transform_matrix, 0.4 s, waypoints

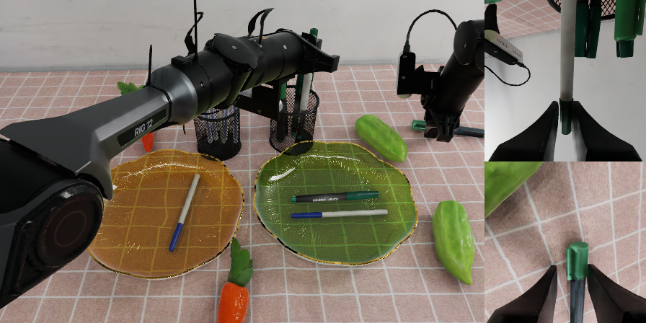R 589 -319 24, 32 -8 -95, 92 -22 32, 30. L 572 -74 202, 78 -56 -29, 57 82 -6, 13. Camera 6 26 517, 71 1 -70, -1 -100 -3
right matrix: 0.237 0.919 0.316 0.589 0.972 -0.224 -0.076 -0.319 0.001 0.325 -0.946 0.024; gripper: 0.030
left matrix: -0.271 0.570 0.776 0.572 0.119 0.820 -0.561 -0.074 -0.955 -0.060 -0.290 0.202; gripper: 0.013

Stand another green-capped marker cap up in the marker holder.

right matrix: 0.229 0.913 0.338 0.597 0.973 -0.217 -0.074 -0.319 0.006 0.345 -0.938 0.018; gripper: 0.031
left matrix: -0.280 0.397 0.874 0.571 0.093 0.917 -0.387 -0.080 -0.956 -0.027 -0.293 0.155; gripper: 0.000
